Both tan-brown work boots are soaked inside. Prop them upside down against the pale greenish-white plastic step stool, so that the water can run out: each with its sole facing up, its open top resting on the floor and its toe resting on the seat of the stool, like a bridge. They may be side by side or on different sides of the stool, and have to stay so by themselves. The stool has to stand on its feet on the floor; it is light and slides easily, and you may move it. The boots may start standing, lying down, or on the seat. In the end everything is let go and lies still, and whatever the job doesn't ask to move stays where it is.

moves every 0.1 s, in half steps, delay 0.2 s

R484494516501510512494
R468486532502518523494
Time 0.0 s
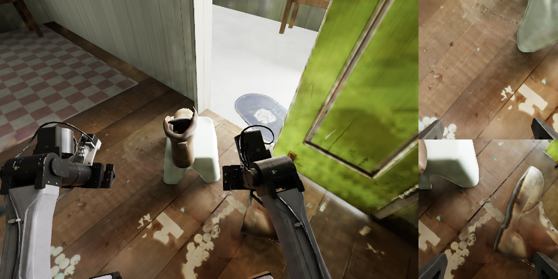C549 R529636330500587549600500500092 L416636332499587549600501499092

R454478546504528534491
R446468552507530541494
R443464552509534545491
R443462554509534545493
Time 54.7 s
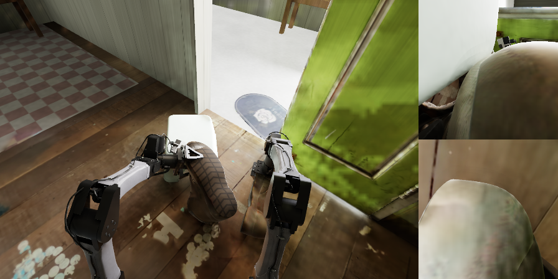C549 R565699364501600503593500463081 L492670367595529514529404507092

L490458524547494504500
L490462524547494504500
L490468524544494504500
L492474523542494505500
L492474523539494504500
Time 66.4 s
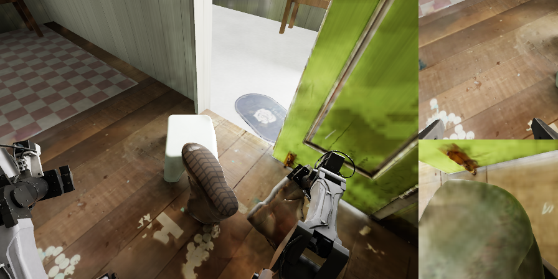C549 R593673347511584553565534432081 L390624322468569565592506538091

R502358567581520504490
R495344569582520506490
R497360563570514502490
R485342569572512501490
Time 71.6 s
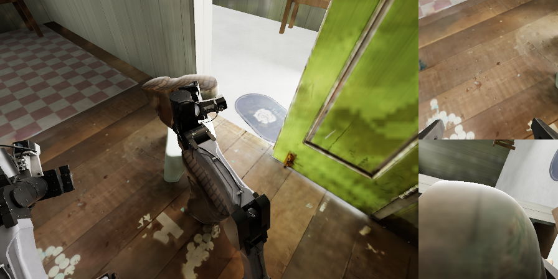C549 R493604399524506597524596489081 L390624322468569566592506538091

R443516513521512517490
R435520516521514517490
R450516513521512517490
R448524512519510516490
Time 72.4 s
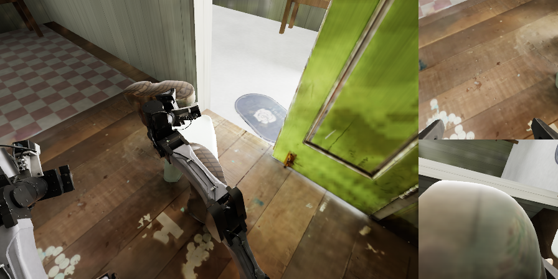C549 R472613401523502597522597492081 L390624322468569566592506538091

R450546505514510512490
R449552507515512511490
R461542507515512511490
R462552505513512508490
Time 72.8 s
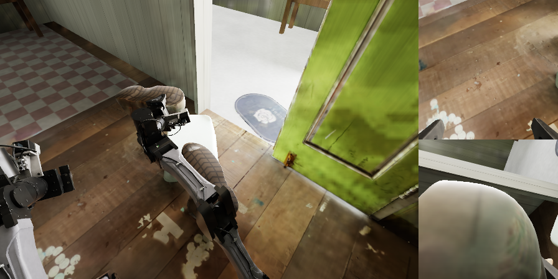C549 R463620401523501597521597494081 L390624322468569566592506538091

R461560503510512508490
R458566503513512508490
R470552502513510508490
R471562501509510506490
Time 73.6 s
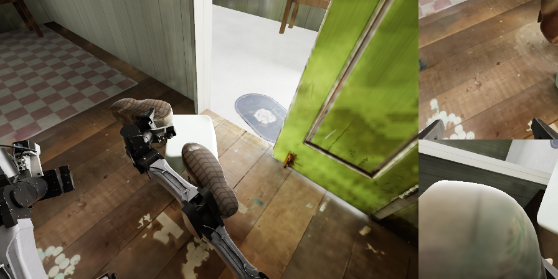C549 R450637401524501597523597494081 L390624322468569566592506538091

R491558497508510504490
R498548494509510506490
R499554496509512506490
R499566498505510504490
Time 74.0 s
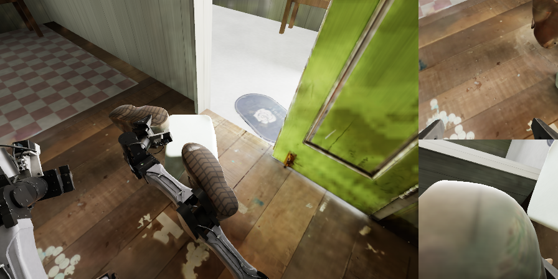C549 R446644401524500597524597494081 L390624322468569566592506538091

R499570498503510500490
R496572498502508499490
R493574497502508499490
R493574497502508499490
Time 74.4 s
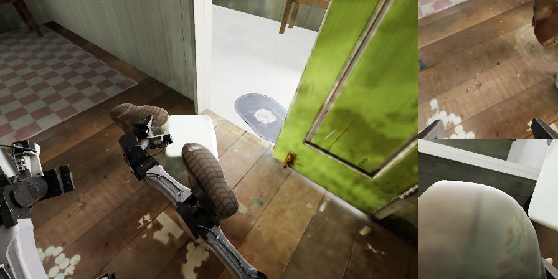C549 R446645401526498596522597496081 L390624322468569566592506538091

R493574497502506499490
R495568496502506499490
R498560497502506499490
R498554497502506499490
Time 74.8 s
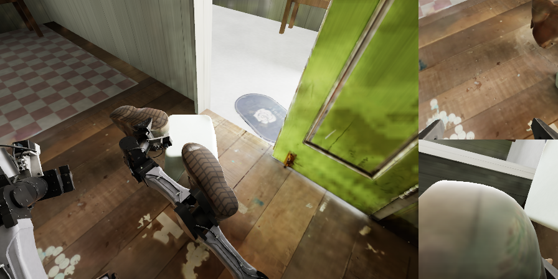C549 R446649401527498596522597495081 L390624322468569566592506538091

R499552498503506500490
R499552498502506499490
R499552498502506499490
R499548498502506499490
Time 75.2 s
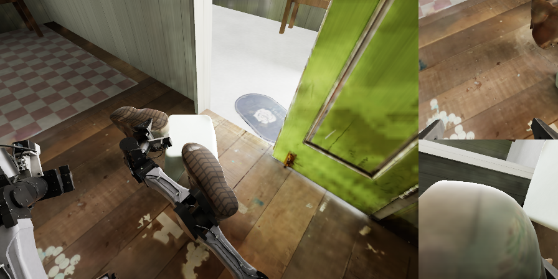C549 R445649401527498596522597496081 L390624322468569566592506538091

R499532498
R500508497
R503482498506502508490
R503468498507500510490
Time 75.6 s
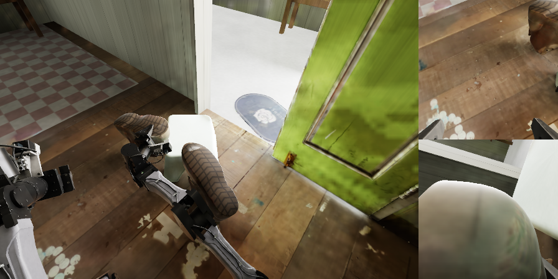C549 R445659401529499596526596493081 L390624322468569566592506538091

R503470498506500508490
R502474499505500507490
R502478499
R502480499
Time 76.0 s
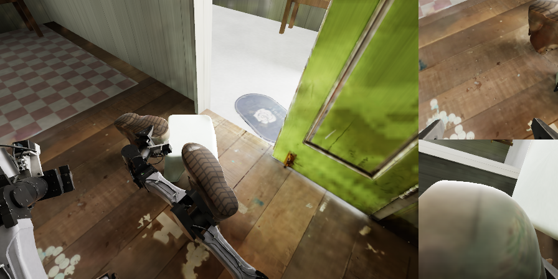C549 R445659401529498596525597494081 L390624322468569566592506538091

R502480499
R500486503498492504490
R497494507496486505490
R500500510492482503490
R495504511490476500490
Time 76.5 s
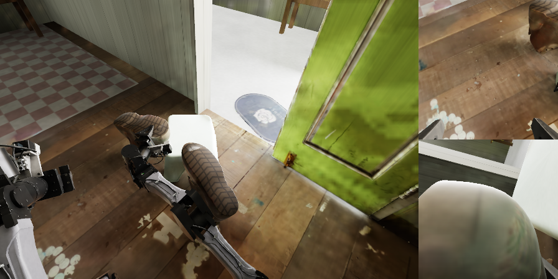C549 R445659401529498596523597495081 L390624322468569566592506538091

R496510508492480499490
R503516508494486499490
R507520507496492501490
R512522506
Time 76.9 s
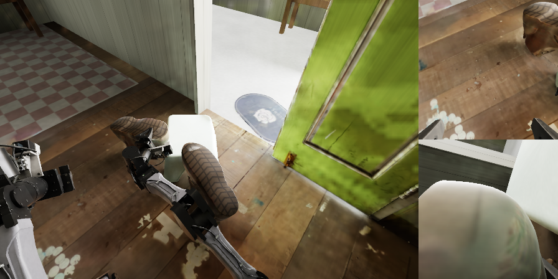C549 R443663401522502598522597493081 L390624322468569566592506538091

R515516507
R515520507
R515536507497498495490
R515548507492498489490
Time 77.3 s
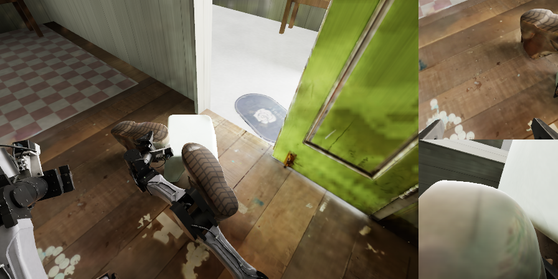C549 R443668400520503598522597492081 L390624322468569566592506538091

R513556508487498482490
R513556508485498481490
R513564508482498478490
R513570508481498477490
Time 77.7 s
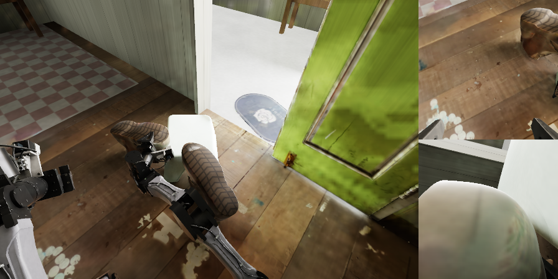C549 R443668400520502598520598494081 L390624322468569566592506538091

R513576508479498473490
R512582506478498472490
R512588506477498470490
R512594506476498468490
R512598506474498467490
R512598506474498467490
R512598506474498467490
R512598506474498467490
R512598506474498467490
R512594506476498468490
R511592505477498470490
R511590505476498473490
R511588505476498473490
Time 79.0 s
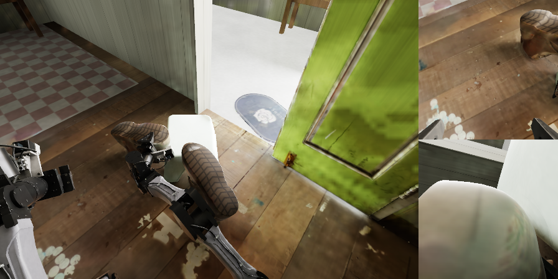C549 R443669400519502598522597494081 L390624322468569566592506538091

R512588506476498473490
R509588506476498473490
R509588506476500473490
R509588506476500473490
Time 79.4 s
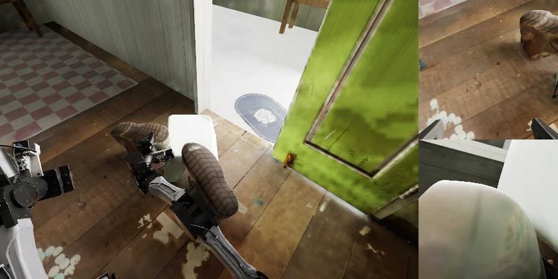C549 R443669400519501598522597494081 L390624322468569566592506538091

R507566503482500481514
R503542500488500489512
R500520500492500496511
R494490495500500503500
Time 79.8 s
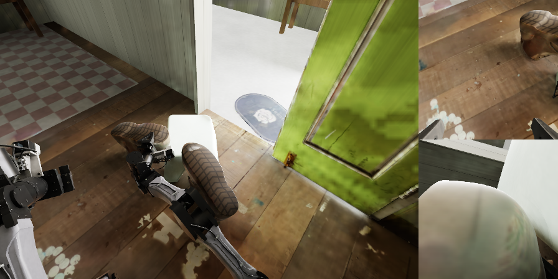C549 R443669400519502598523597494086 L390624322468569566592506538091

R493490493
R493492493
R494492487
R492492481
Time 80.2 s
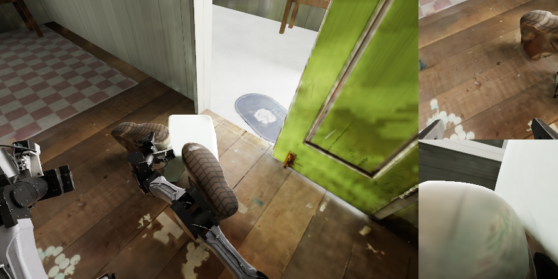C549 R444670401519502598520598494092 L390624322468569566592506538091

R492492481
R491490477
R492490471497502495500
R491490472494502495500
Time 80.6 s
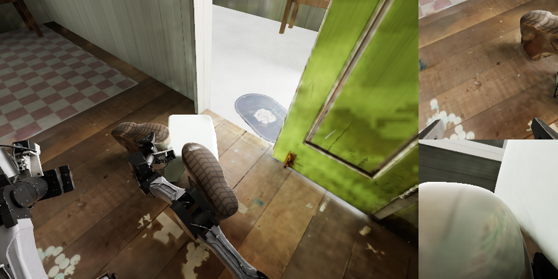C549 R444670401518501598519598495092 L390624322468569566592506538091

R491490477494502495500
R494490480495502493500
R492490481495502493500
R493492483495502493500
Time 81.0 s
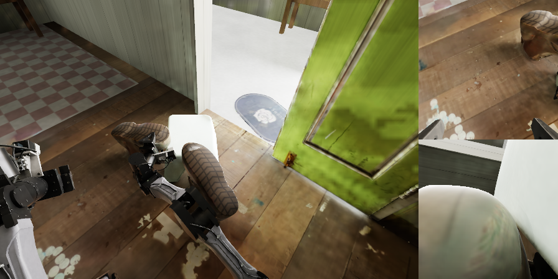C549 R444670400518501598518598496092 L390624322468569566592506538091

R493492483494502492500
R493492483495502493500
R494492485495502493500
R496494491497502495500
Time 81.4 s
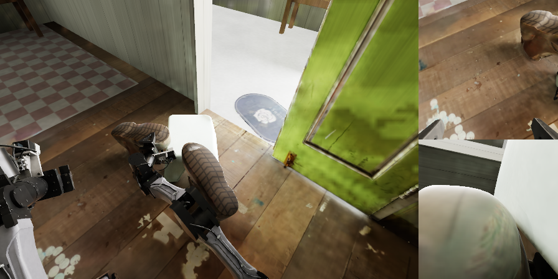C549 R444670399518501598519598495092 L390624322468569566592506538091

hold
R504500502
R505498504
R502496503
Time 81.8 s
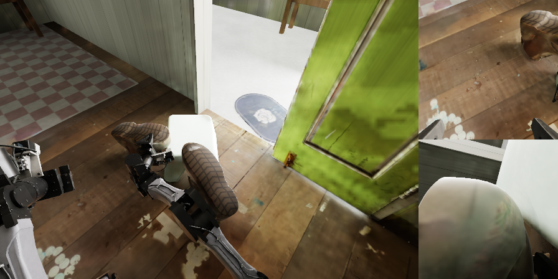C549 R443669397518503598521598493092 L390624322468569566592506538091

R502496503
R501496502
R500496503
R498496501
R498496501
R498496501
R498496501
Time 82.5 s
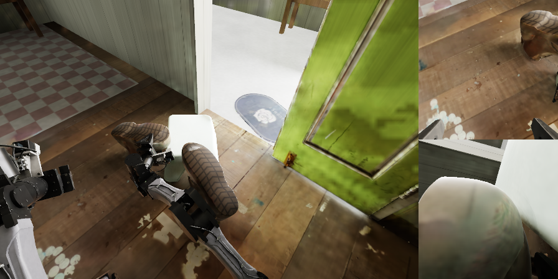C549 R443669397519503598522597493092 L390624322468569566592506538091

R498496501
R498496501
R498496501
R498496501
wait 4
R498502487
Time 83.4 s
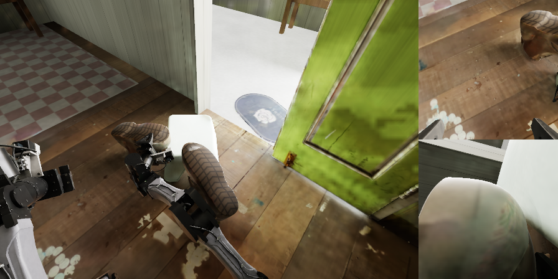C549 R443669397519503598521597493092 L390624322468569566592506538091

R494502475
R495502462
R493500449
R490498441
R493496437
R492496430
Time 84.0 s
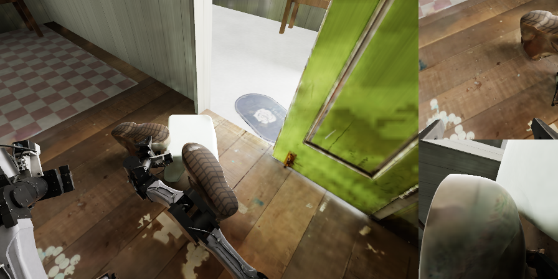C549 R442669393518503598522597493092 L390624322468569566592506538091

R493494424
R497468419
R502440416
R514410419
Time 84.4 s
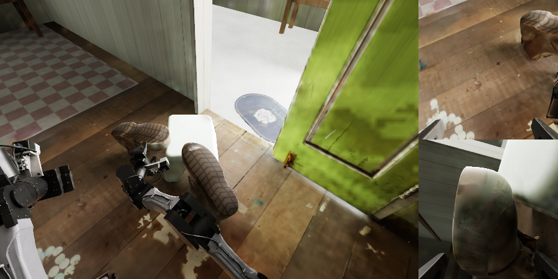C549 R439668382517503598523597493092 L390624322468569566592506538091

R525394424
R530400428498506497500
R531414429494504492500
R521466454493504486500
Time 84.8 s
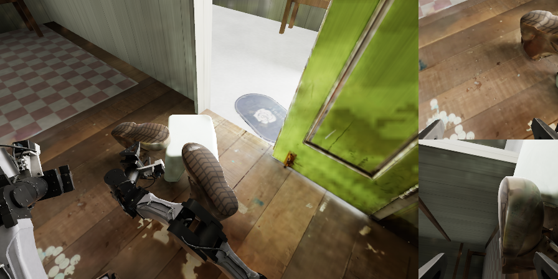C549 R439649370517500599516599497092 L390624322468569566592506538091

R513510474490502482500
R504544492489502481500
R500554497489502481500
R500548497491502484500
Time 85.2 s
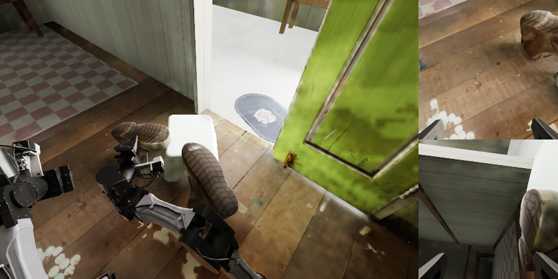C549 R442635363518499598513599499092 L390624322468569566592506538091

R500544497493502486500
R499538498494500487500
R497526500496500491500
R497518500497500495500
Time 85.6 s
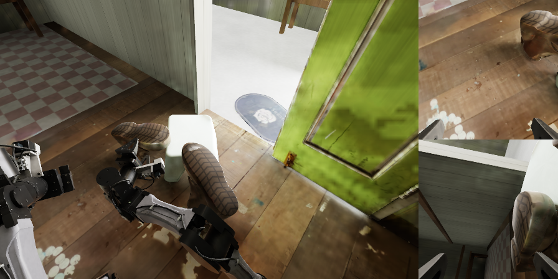C549 R443639362519501598518598496092 L390624322468569566592506538091

R496512501
R496510501
R496508501
R496506501
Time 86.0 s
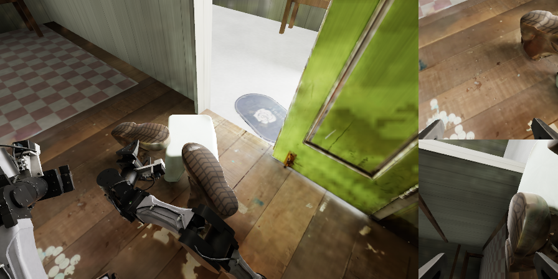C549 R443640362519502598521598494092 L390624322468569566592506538091

R496506501
R497506502
R498504501
hold
hold
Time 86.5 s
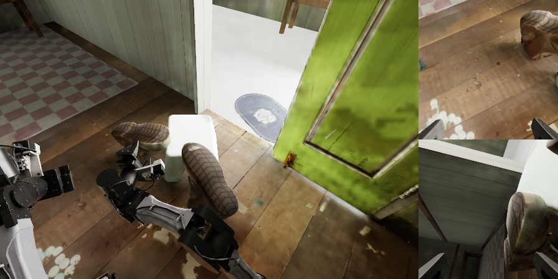C549 R443641362519502598522597494092 L390624322468569566592506538091

hold
hold
hold
hold
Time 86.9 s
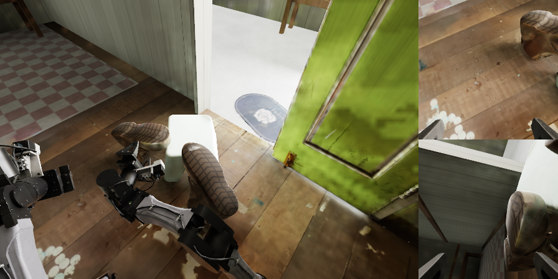C549 R443641362519502598521598494092 L390624322468569566592506538091

hold
hold
hold
hold
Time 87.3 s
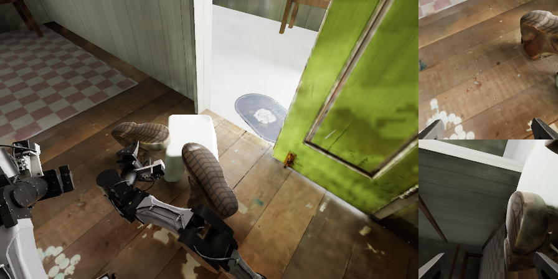C549 R443641362519502598521598494092 L390624322468569566592506538091

hold
hold
hold
hold
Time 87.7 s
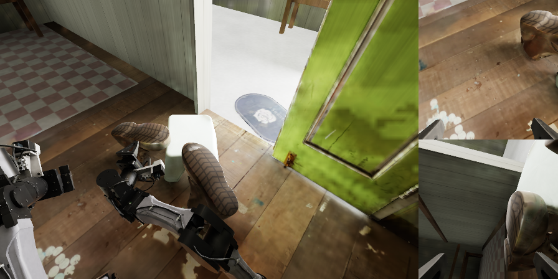C549 R443641362519502598521598494092 L390624322468569566592506538091

done
